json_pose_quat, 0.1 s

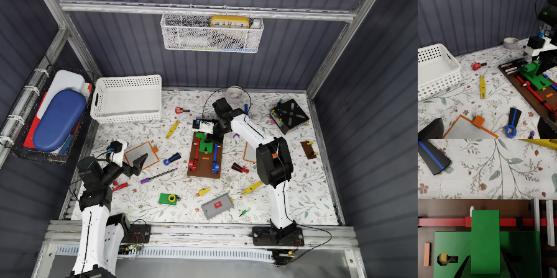R 408 -13 69, 6 51 -86, 100 -9 2, 26. L 273 260 201, 84 -49 -24, -51 -86 0, 92. Camera -100 -15 981, 48 -1 -88, 2 -100 2
{"right": {"position": [0.408, -0.013, 0.069], "rotation": [0.172, -0.709, -0.653, -0.202], "gripper": 0.026}, "left": {"position": [0.273, 0.260, 0.201], "rotation": [0.161, 0.759, -0.206, 0.596], "gripper": 0.092}}

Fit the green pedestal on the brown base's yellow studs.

{"right": {"position": [0.404, -0.018, 0.059], "rotation": [0.176, -0.715, -0.649, -0.191], "gripper": 0.000}, "left": {"rotation": [0.161, 0.760, -0.206, 0.595]}}
